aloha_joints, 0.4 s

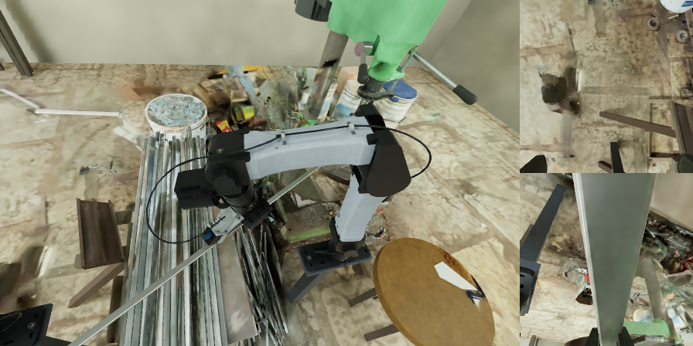R joints 77 101 85 -90 15 -38, 99 -161 70, 18 -33 -93, 89 45 2, 13. L joints 14 78 98 -84 6 11, 276 449 233, 45 0 -89, 1 -100 1, 92. Camera -181 -31 569, 60 -28 -75, -27 -95 14
[0.237, 1.365, 1.719, -1.471, 0.106, 0.198, 1.00, 1.343, 1.769, 1.478, -1.576, 0.256, -0.660, 0.14]

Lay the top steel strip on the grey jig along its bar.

[0.237, 1.365, 1.719, -1.471, 0.106, 0.198, 1.00, 1.174, 1.636, 1.311, -1.545, 0.257, -0.707, 0.00]
